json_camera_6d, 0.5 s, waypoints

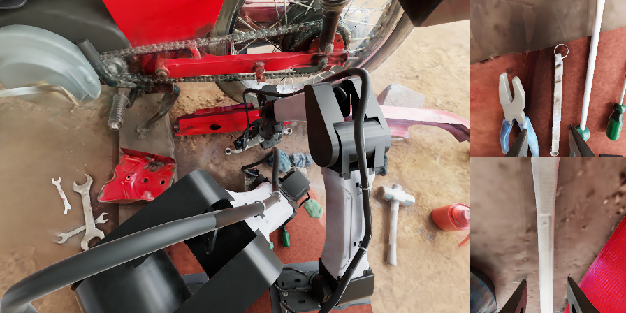R 99 -61 785, -7 22 97, -42 -89 17, 36. L 44 168 592, -11 34 93, 99 -4 13, 37. Camera 703, 6 -44 -90
{"right": {"position": [0.099, -0.061, 0.785], "rotation": [-0.903, 0.400, -0.159, -0.424, -0.889, 0.171], "gripper": 0.036}, "left": {"position": [0.044, 0.168, 0.592], "rotation": [-0.084, -0.940, 0.332, 0.990, -0.043, 0.132], "gripper": 0.037}}

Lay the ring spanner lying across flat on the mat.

{"right": {"position": [0.098, -0.059, 0.795], "rotation": [-0.902, 0.402, -0.156, -0.425, -0.891, 0.161], "gripper": 0.036}, "left": {"position": [-0.012, 0.133, 0.562], "rotation": [-0.076, -0.933, 0.351, 0.995, -0.048, 0.088], "gripper": 0.038}}
